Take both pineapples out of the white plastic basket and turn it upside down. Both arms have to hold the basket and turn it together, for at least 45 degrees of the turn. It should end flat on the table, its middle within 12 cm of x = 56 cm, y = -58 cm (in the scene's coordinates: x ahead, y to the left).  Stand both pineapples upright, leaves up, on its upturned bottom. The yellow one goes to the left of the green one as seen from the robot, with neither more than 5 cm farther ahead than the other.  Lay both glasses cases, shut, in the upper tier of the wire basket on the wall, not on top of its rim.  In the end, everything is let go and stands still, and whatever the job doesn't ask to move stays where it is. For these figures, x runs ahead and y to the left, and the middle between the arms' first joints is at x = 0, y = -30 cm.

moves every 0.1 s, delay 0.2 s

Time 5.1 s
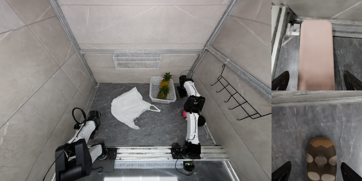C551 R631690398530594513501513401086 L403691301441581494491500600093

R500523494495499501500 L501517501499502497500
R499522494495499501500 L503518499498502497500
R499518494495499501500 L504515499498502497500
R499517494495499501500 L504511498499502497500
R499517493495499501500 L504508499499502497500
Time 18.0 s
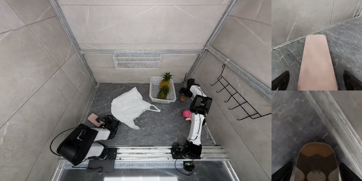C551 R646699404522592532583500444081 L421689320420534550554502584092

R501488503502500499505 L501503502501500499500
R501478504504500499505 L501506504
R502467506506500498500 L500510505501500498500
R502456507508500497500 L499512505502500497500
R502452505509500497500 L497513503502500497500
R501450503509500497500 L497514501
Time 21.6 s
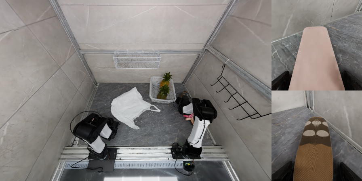C551 R635697387550541576584499445082 L420697321421535550554502584092

R501491503504501497500
R501492503504501497500
R501492503504501498500
R501492503504501498500
R501492503503501498500
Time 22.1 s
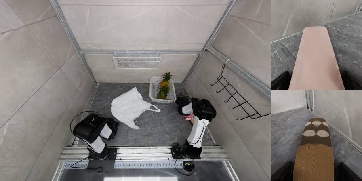C551 R635697387551539577584500445082 L420697321421535550554502584092

R500494502
R500497502
R500498501
hold
hold
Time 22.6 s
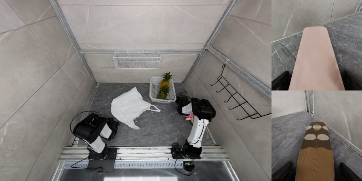C551 R635696388552536578583500445082 L420697321421535550554502584092

hold
R501500501500500500480 L500500500500500500481
R500500501500500500480 L500500500500500500481
R500500501500500500489 L500500500500500500489
hold
hold
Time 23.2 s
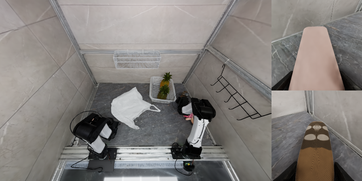C551 R635696388552536577583499444062 L420697321421535550554502584074

hold
R501500501500500500460 L500500500500500499460
R500499501500500500460 L500500500500500500460
R500499501500500500460 L500500500500500500460
R501499501500500500460 L500500500500500500460
R500499501500500500460 L500500500500500500460
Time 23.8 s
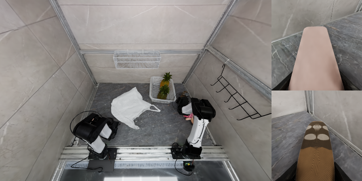C551 R635696388552536577583499444058 L420697321421535550554502584068

R500501500 L500500499499500500490
R500502499499500500490 L499501498498500500490
R499490499498499501490 L499495496496500501490
R498477499497499501490 L498489494495500502490
R496457500497494500490 L498477495495500502490
R495438502499489499490 L498468497496500502490
R494430504504478497490 L501462504496502503490
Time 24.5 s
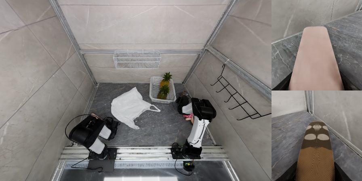C551 R635695388552539576583498445058 L420695320421537550554503584068

R495432504507470495490 L503461508496505503490
R496442500506465494490 L509463518494513505490
R492449497504462494490 L515462529494520505490
R478442498505459495490 L523454544495529506490
R468429500509458495490 L529444556498535506490
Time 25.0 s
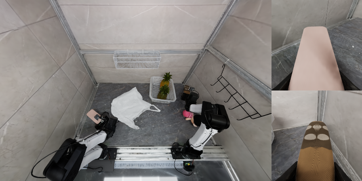C551 R637674389533535588594496467058 L422682323426537556561501579068

R453416505513462495490 L535434565502541506490
R442411506514468495490 L539428569505544506490
R431418504513475496490 L541427569508545506490
R423426504511479498490 L543426568510546505490
R420434502510481499490 L544427566512546505490
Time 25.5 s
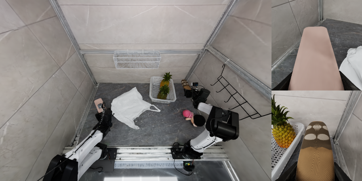C551 R627654390498529596600492504058 L431666341452539578587508549068

R423438501510483499490 L545427564513546505490
R425441500510485500490 L546424562516547505490
R426442500511487500490 L546421561518547504490
R425445499511487500490 L545419560520547503490
R425447498511488501490 L545418558520547503490
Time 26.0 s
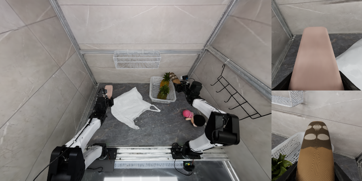C551 R595636394474522594595489529058 L442649364494537593600509503068

R427449498511488501490 L543420555520546502490
R429452499511489502490 L541423550520544501490
R444461500509491502490 L532435539518535501490
R458472501506493502490 L524446529515527501490
R480483501504497502490 L516462513512518501490
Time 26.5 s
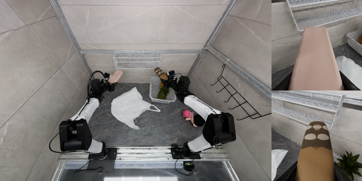C551 R561622394455513588587484547058 L454627390540523589590510457068

R495485501503500502490 L510471504510511501490
R501485500503501502490 L506477498508507501490
R502483499504500502490 L503478498508505502490
R502482499504500503490 L502478499508504502490
R502482499505500503490 L501477500509503502490
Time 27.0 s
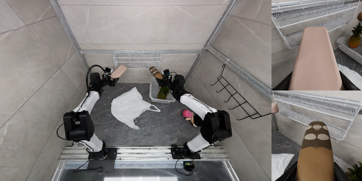C551 R553621394451513586585484550058 L458621395554518582582512443068

R501483499504500502490 L501479501508502501490
R501485499504500502490 L500484501506501501490
R501486499504500502490 L500489501505501500490
R501490498503500501490 L500493501503500500490
R501492498 L499496500
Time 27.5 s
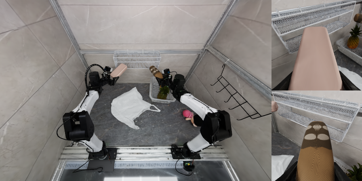C551 R553619395451511587585484550058 L459617395557515581580515442068

R501494498 L500499500
R501495498
R501495498
R501495498
R501496498
R501498499
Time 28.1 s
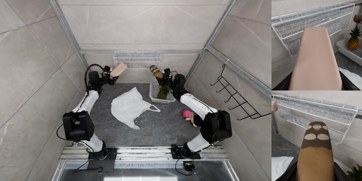C551 R553618395451510587585484550058 L459616395557513581579517442068

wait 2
R500502500
R500502500
R500502500
R500502500
R500502500
R500502500
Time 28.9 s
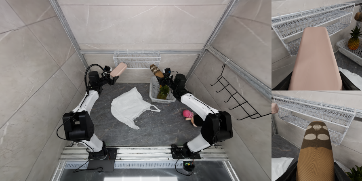C551 R553617394451509587585484549058 L459616395557513581580517442068

R494500505499499500490 L506498504500502500490
R488497510499497500490 L512495508500504500490
R483494515499496500490 L516492512500506501490
R479499520498495500490 L520495514499507501490
R475510521495494500490 L522501513498508501490
R471518521493493499490 L522504512497508500490
R472517519493494499490 L516508508496507500490
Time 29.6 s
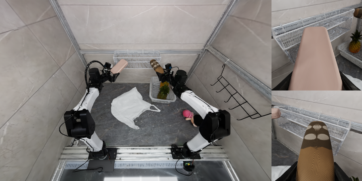C551 R552607398451502587585482549058 L461610399558510581578520441068

R474513518494494499490 L511509504496505501490
R480514512494495499490 L508510500496504501490
R485518508494496499490 L507510500497504501490
R489523505493497499490 L507510500498504500490
R490525505493497499490 L507509500498504500490
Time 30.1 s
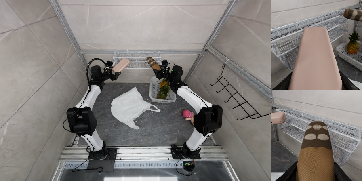C551 R545604404447502585583482553058 L464609402561511579576519438068

R489524505494497499490 L506508500498503500490
R489523505494497499490 L505507500
R491521504494498499490 L503503500
R494514502496499500490
R498503500
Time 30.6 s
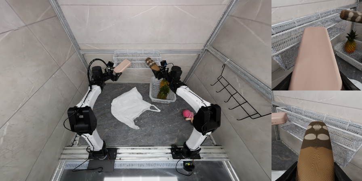C551 R544608405445505584582483555058 L466611402563512577574518436068

R500496499
R501496499
R501496499
R501496499
R501496499
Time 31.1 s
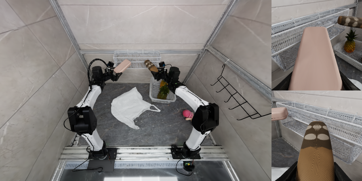C551 R543611405445508583582485556058 L466611402564512576574518435068

R501496499
R501496499
R500496499
R501497499
R501498499
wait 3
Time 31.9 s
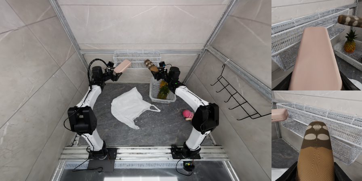C551 R543611405445507583582484556058 L466611402564512576574518435068

hold
R502500500500501500490 L497501502500498501490
R504500502500503499490 L494501504500496501490
R507500504500505499490 L492501506500494501490
R510500505500507499490 L490501508500492502490
R512499506500508499490 L488501508500491502490
R513499507500509499490 L488501508500491502490
R504498510500506500490 L497500511500494501490
R495497513500502500490 L506499513499497500490
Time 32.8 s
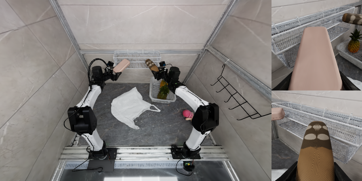C551 R544611406449507586584484552058 L464611403559513580578519440068

R487496518499499500490 L514498515499500500490
R483500522 L518499515498501500490
R480502527498498500490 L518499515498501500490
R481498528 L516500516497500499490
R480497531 L517499520497500499490
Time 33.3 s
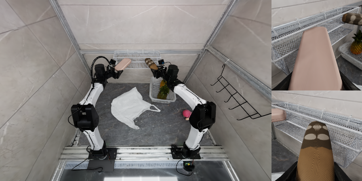C551 R542609411450508586585484551058 L468610409559513580578520440068

R479497533 L519499525497499499490
R479496530 L521498528497498499490
R482495526500500500490 L522498528496498499490
R489499515 L520496524497498499490
R494502508 L516496521498498499490
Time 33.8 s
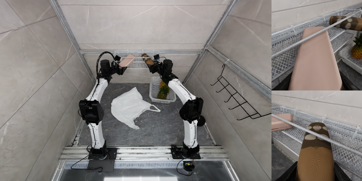C551 R535605423450506586585484551058 L477607418560512579576521439068

R497503503 L508499512498498499490
R497504503 L502501506497498499490
R497504503 L499502502497498500490
R497503503 L498502502498498499490
R497503503 L498503502
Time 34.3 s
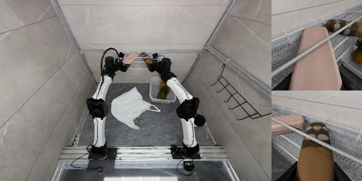C551 R533604425450506586585484551058 L483605424561512578576520438068

R498504503 L498503502
R499504502 L499503501
R499504502 L499503501
R500504502
R500504501
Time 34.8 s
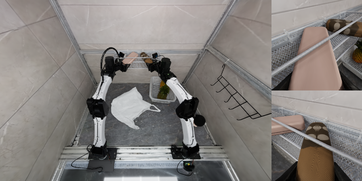C551 R533604425450506586585484551058 L483606425560513579576519438068

R500503501
R500503501
R500503501
R500503501
R500502501 L500499498
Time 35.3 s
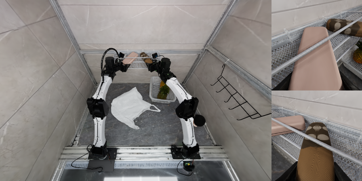C551 R532604426450506586585484551058 L483606425560512579577519439068

R500502500 L500499498
R501502500
R500502500 L500499498
R501502501 L500499498
hold
R500502500
R500502500
R500502500
hold
R500502500
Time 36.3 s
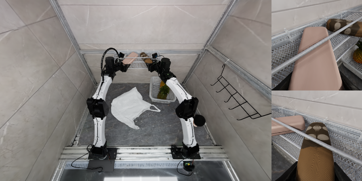C551 R532604426450506586585484551058 L482606425560513579577519439068

R500502500499500500514 L500499500500500500516
R500503500499500500514 L500499500500500501516
R500508501497500500513 L499500501500500500515
R500516503495500499500 L498500502500499500500
R505516505494502500500 L493498505500496498500
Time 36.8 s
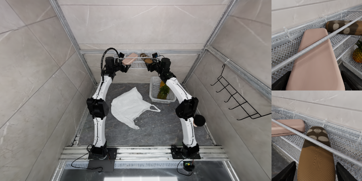C551 R532603426450504586585484550070 L482607425560514579577518439083

R510514507494503502500 L488497508499493496500
R520511511494506505507 L477494512498487493510
R527509514494509507507 L467492516498483490510
R531507515495511508500 L466492518498479489506
R530507515495513508500 L465492519499477489500
